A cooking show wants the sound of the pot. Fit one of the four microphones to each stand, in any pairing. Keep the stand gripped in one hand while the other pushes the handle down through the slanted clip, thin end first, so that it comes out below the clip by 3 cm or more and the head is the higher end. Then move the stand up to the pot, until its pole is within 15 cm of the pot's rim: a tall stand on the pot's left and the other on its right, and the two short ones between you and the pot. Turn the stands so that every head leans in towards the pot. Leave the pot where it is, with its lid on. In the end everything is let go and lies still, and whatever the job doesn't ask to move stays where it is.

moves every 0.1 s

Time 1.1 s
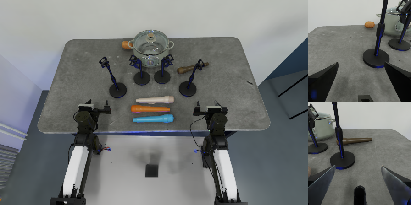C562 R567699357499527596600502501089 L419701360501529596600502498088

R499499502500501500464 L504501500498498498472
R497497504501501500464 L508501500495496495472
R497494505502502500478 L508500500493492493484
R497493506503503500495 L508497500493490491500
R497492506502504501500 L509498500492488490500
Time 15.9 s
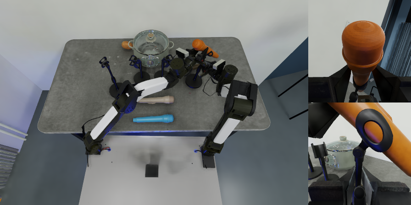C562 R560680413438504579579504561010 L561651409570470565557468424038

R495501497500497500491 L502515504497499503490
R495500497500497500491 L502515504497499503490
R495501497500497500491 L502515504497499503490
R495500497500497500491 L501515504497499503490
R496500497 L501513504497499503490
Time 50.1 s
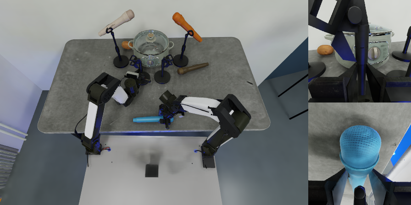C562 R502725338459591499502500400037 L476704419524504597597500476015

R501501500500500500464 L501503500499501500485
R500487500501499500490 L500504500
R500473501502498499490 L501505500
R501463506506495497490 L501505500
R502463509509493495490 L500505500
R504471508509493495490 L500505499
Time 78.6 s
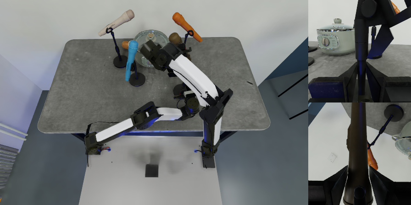C562 R528638393553535577421553531039 L539705391477501597597501523015

hold
hold
R500502499
hold
hold
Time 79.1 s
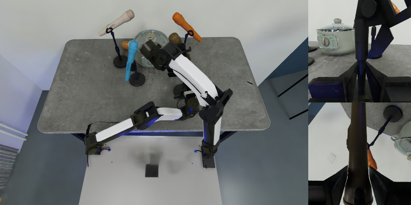C562 R528638393553536577420553530039 L539705391477501597597501523015

hold
hold
R504505500502499502490
R508511500503499504490
R508511501503499505490
R508512502502500503490
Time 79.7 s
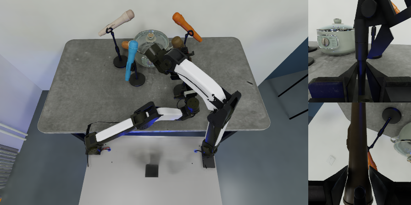C562 R531643392551536578419550530039 L539705391477501597597501523015

R508514501
R508515500
R509515499
R510515499
R512518499
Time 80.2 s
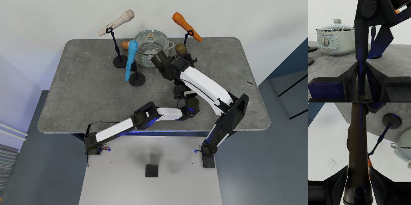C562 R536651391551537578418550530039 L539705391477501597597501523015

R513520499
R513521499
R513521499
R512519499
R511516499
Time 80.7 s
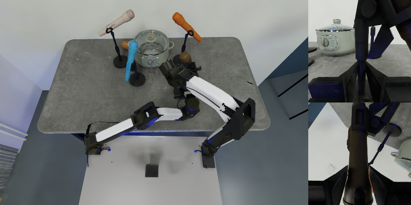C562 R542663389550537578418549529039 L540705391478501598598501522016

R510512499
R508509500 L498500501
R507509500 L498500501
R506508500
R506506499
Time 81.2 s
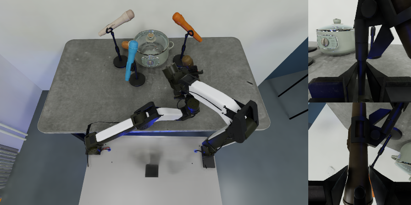C562 R545667389550537579418548530039 L540705391478501597597501522016

R506506499
R506506499
R507508499
R505507500
R503505500
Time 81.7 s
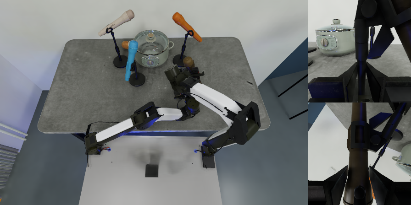C562 R547669388550536579417547531039 L540705391478501598598501522016

R502503500
R502503500
R502503500
R502503500
R502503500
R502502500
R502502500
R500500500
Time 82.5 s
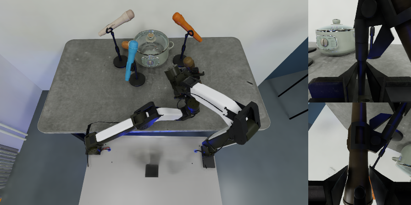C562 R547669389550536579418548530039 L540705391478501598598501522015

R498497500500500500490
R498497499500500500528
R499497499501500501528
R498496499501500501521
R497494500503500502500 L504500499
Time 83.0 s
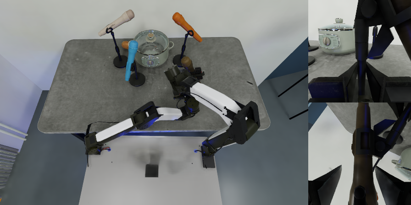C562 R548670388551537578419551529064 L538705391476501597597499524016

R497494501503500502500 L504500499
R497494502503500503500 L503500500
R498495502502500502500 L503500500
R498496501 L503499500
R495494494 L502485500
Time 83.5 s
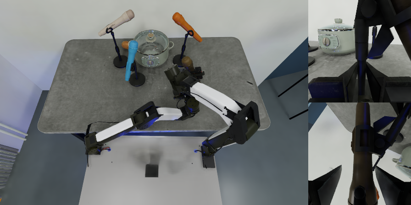C562 R547669388551537578418549530064 L539705391476501597597501524016

R491492487 L501470500500503500490
R492492486 L501466501
R491491480 L498465506502508496490
R488489474 L492472510502513496490
R492490467 L486481515501516496490
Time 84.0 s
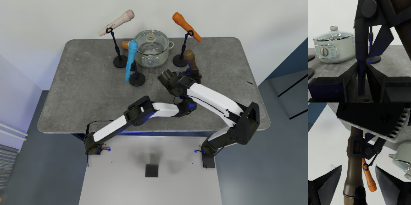C562 R541664379549536579418548529064 L536696393488502599599507512016

R498494464 L484484519501518494490
R503496465 L483488520501520494490
R504496468 L483488519502521493490
R505496474 L485486517502522492490
R504497478 L485483517503522492490
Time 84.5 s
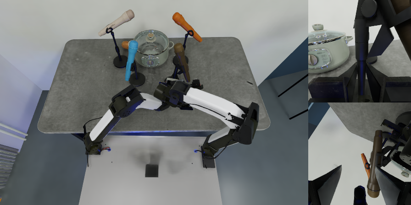C562 R541662365550536579417548530064 L526698404519507598598506481016

R503498487 L485482517503522493490
R502499494 L485481517503522493490
R501499498 L486480516503521493490
L487479515504520492490
L488479513504518493490
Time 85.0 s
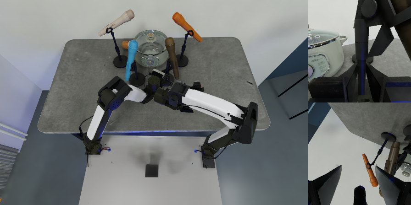C562 R541662363550536579418548531064 L517699413549509587587502451015

L489480511504517493490
L492488508504514494490
L495496505505511494490
L499499502505509495490
L501499500504505496490
